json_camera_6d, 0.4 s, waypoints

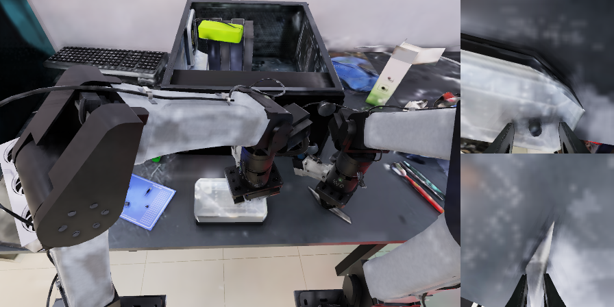R 236 118 618, -1 65 76, 68 -55 48, 17. L 43 96 565, -3 60 80, 96 -20 18, 47. Camera 564, 1 -63 -77
{"right": {"position": [0.236, 0.118, 0.618], "rotation": [-0.735, -0.525, 0.430, 0.678, -0.555, 0.482], "gripper": 0.017}, "left": {"position": [0.043, 0.096, 0.565], "rotation": [-0.269, -0.775, 0.572, 0.963, -0.200, 0.182], "gripper": 0.047}}

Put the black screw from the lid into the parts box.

{"right": {"position": [0.236, 0.117, 0.618], "rotation": [-0.735, -0.523, 0.430, 0.678, -0.555, 0.482], "gripper": 0.016}, "left": {"position": [0.047, 0.086, 0.560], "rotation": [-0.272, -0.785, 0.556, 0.962, -0.219, 0.161], "gripper": 0.042}}
